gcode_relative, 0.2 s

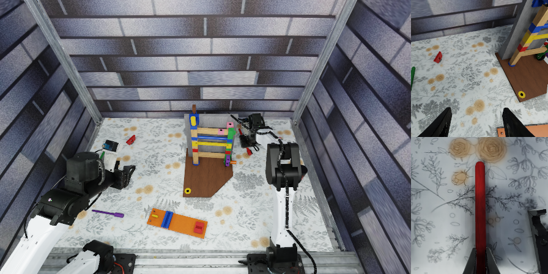R 555 -267 14, 47 9 -88, 20 -98 0, 11. L 258 226 262, 79 -25 -57, -30 -95 0, 60. Camera -122 -53 875, 64 0 -77, 0 -100 0

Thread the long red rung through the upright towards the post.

T1 G91 G1 X4.9 Y0.2 Z25.3 A-0.2 B-3.3 C3.1 S0.0
T2 G91 G1 X0.0 Y0.0 Z0.0 A0.0 B0.0 C0.0 S61.2
